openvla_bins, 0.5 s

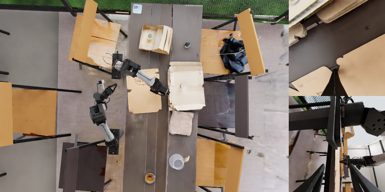R -236 -87 1968, 74 -66 14, 14 -5 -99, 61. L 105 -64 1977, 13 8 99, -47 88 0, 0. Camera 1987, 0 -3 -100

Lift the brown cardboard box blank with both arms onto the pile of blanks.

128 128 128 128 128 128 163 109 126 127 129 127 128 0
